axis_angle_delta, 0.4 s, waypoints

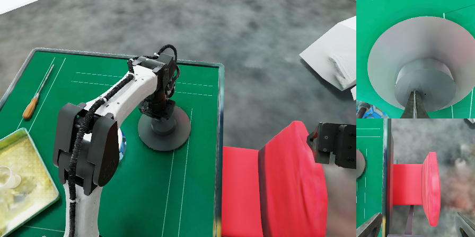R 283 -273 320, 49 -1 -87, 2 -100 2, 94. L 426 122 55, 1 0 -100, -25 -97 0, 0. Camera 93 10 698, 47 6 -88, 14 -99 0

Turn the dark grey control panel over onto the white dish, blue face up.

right position: 0.0 0.0 0.0
left position: 0.1 -0.7 2.8; rotation: -0.17 0.46 -0.87 1.1; gripper: 4.0
